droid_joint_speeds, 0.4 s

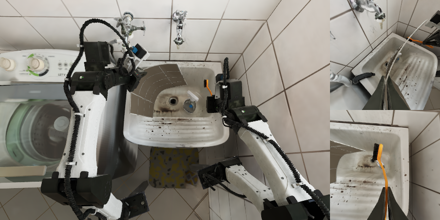R joints -7 67 48 -36 6 6, 299 -285 420, 54 -17 -82, -27 -96 2, 5. L joints -18 115 115 -50 38 39, 451 -28 539, 28 -74 -61, -94 -33 -3, 6. Camera 124 -1 1038, 30 -10 -95, -33 -95 0

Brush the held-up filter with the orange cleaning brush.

[-0.54, 0.26, -0.10, 0.34, -0.27, -0.37, 1.00, -0.14, 0.00, -0.45, 0.54, -0.33, -0.06, 1.00]
